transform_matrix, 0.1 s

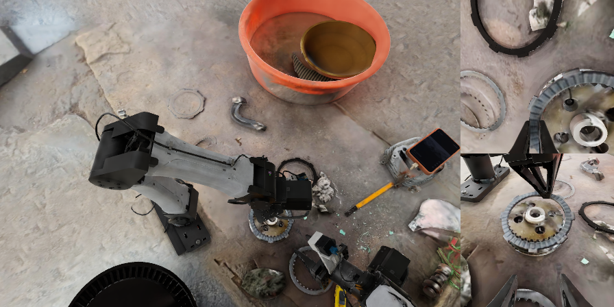R 226 -3 45, -23 85 -47, 97 26 0, 46. L 201 147 57, 24 13 -96, -13 -98 -17, 11. Camera 14 3 793, 22 37 -90, 86 -52 0
right matrix: -0.119 0.966 -0.228 0.226 0.454 0.257 0.853 -0.003 0.883 -0.002 -0.469 0.045; gripper: 0.046
left matrix: 0.962 -0.133 0.240 0.201 -0.168 -0.977 0.134 0.147 0.216 -0.169 -0.962 0.057; gripper: 0.011

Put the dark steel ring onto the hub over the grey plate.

right matrix: -0.106 0.969 -0.224 0.224 0.467 0.248 0.849 -0.004 0.878 -0.015 -0.479 0.043; gripper: 0.045
left matrix: 0.962 -0.133 0.238 0.201 -0.168 -0.977 0.133 0.147 0.215 -0.168 -0.962 0.057; gripper: 0.000
